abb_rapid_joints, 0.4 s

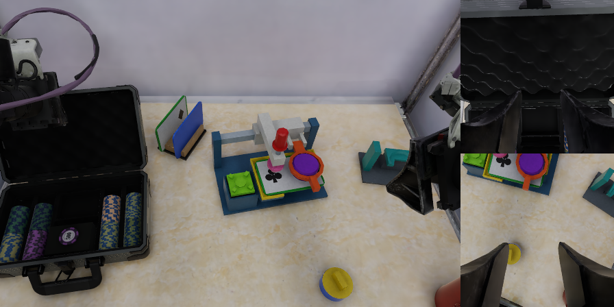R joints -3 61 81 -61 -20 -19, 267 -273 321, 71 32 -63, 42 -91 1, 52. L joints 6 99 91 -33 0 -1, 477 361 228, 75 9 -66, 13 -99 1, 42. Camera 8 5 719, 61 -2 -79, -1 -100 2
T_ROB_R: MoveAbsJ [-2.7,61.0,81.3,-61.3,-20.0,-18.8], vmax, fine, tool0;
T_ROB_R: g_MoveTo 52.0;
T_ROB_L: MoveAbsJ [6.3,98.7,91.2,-32.5,-0.4,-1.2], vmax, fine, tool0;
T_ROB_L: g_MoveTo 41.8;

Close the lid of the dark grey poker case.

T_ROB_R: g_MoveTo 51.4;
T_ROB_L: MoveAbsJ [7.0,123.9,138.0,-52.4,-1.4,-1.5], vmax, fine, tool0;
T_ROB_L: g_MoveTo 36.1;
